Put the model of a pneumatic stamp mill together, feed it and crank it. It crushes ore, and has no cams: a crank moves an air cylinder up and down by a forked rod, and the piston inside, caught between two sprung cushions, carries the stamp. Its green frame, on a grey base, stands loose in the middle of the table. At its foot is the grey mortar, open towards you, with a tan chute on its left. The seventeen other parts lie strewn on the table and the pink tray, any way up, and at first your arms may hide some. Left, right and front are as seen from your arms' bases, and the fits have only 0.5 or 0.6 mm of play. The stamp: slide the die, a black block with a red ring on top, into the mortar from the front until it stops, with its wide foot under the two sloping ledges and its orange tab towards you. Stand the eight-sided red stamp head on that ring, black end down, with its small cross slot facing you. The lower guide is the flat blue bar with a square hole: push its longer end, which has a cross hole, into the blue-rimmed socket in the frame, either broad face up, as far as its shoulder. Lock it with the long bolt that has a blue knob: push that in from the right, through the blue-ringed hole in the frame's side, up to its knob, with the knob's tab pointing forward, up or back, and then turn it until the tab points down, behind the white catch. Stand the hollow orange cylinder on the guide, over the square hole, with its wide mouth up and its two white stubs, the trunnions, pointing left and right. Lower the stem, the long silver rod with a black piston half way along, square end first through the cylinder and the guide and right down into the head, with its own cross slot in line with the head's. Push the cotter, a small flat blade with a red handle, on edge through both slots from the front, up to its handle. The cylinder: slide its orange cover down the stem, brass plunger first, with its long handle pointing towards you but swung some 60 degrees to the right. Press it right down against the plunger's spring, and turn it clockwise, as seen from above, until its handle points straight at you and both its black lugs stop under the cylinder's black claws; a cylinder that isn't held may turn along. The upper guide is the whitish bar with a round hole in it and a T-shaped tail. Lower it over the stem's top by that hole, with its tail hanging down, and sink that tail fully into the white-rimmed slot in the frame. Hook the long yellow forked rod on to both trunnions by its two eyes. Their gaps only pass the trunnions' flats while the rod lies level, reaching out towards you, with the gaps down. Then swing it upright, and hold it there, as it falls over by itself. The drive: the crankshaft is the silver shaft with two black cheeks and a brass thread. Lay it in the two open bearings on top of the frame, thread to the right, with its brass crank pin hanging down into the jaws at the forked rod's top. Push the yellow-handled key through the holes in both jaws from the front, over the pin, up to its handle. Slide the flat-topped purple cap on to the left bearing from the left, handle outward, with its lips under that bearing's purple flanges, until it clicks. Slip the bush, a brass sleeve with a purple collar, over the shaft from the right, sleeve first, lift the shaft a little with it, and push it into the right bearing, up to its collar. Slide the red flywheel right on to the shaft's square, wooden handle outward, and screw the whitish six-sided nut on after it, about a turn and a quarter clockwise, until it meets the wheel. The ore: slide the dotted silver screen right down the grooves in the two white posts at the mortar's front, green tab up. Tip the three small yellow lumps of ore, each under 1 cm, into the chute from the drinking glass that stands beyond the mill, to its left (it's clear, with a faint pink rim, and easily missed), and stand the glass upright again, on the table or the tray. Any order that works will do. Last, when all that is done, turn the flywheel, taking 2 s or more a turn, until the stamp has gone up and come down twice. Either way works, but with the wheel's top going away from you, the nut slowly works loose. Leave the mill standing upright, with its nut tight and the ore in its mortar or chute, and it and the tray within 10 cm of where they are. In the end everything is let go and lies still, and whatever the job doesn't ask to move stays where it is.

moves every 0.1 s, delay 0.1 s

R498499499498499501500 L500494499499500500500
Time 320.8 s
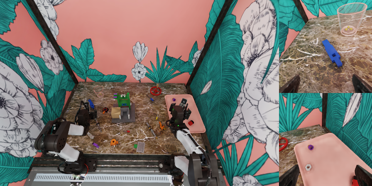C551 R577685371551532580586488450092 L402712374474547585596520518092

R496497498496498501500 L500489498498500500500
R493494496493496503500 L500473500
R489486496492494504500 L500458503501500500500
R488480497492493505500 L500452506
R485480495489492505500 L503455500498501499500
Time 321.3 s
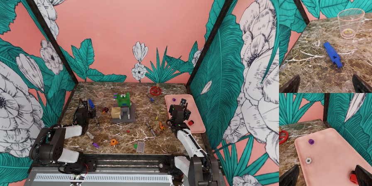C551 R575686370548540578588485454092 L402704374474547585596520518092

R483485492485491506500 L506461493491501497500
R484489491485492506500 L508470489489502497500
R481491489482490506500 L513472483483503494500
R478492487478489506500 L517479476477504492500
R475489486476487507500 L520484472472504490500
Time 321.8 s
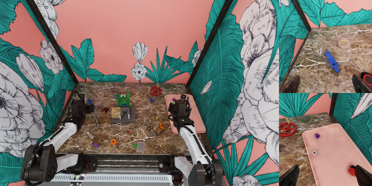C551 R570680368537555575592484466092 L404686373478552582597518515092

R474489484475486508500 L520489470470504490500
R474492479474486509500 L520491465467504490500
R474492477474486509500 L521491462466504490500
R476492477475487508500 L520489462467504490500
R478493477477488507500 L518490462470504491500
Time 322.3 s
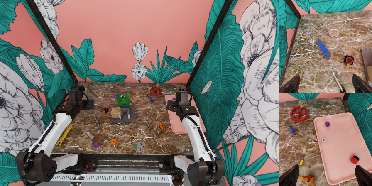C551 R562673365521575562598487483092 L411674368489575565599510505092

R482497479481490505500 L513495466474503493500
R484498480483491504500 L512498469478502494500
R486497483486492503500 L510497472481502495500
R487495486488492503500 L509495476484501496500
R490495489491493503500 L507495482488501497500
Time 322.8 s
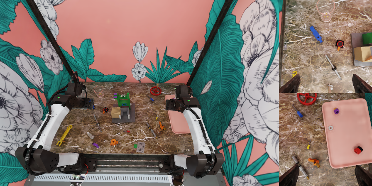C551 R557671360510587548599491494092 L415669361498589545600502499092

R491495490492494502500 L506496484490501497500
R492495491493495502500 L505496486490500497500
R492494492493495502500 L505494487491500498500
R493495493495496501500 L504494490493500498500
R493495494495496501500 L502495489495500499500
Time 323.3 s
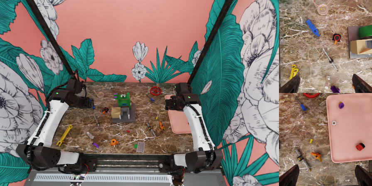C551 R555670358507591541600493499092 L416667359502593537600499498092

R494496494495496501500 L501494490496500500500
R494496495496496501500 L500495492
R495496495497497501500 L500495494
R496497495498497500500 L500497495
R496496497499497500500 L500498495
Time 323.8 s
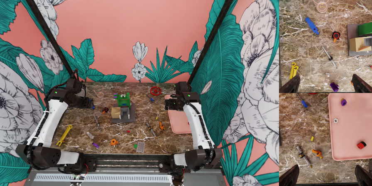C551 R554670357505592538600494501092 L416665357502594535600499498092

R497496497 L500498496
R497496497 L501498496
R496496497 L501498496
R496496497 L500498496
R497496497 L500498496
R497496498 L500498496
R497496497 L500498496
R497496497 L500498496
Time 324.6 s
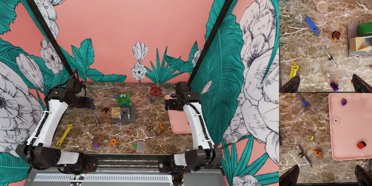C551 R554670357505592538600494501092 L416665357502594535600499497092

R497496497 L500498497
R497496498 L501498498
R497496497
R497496498
R497496498
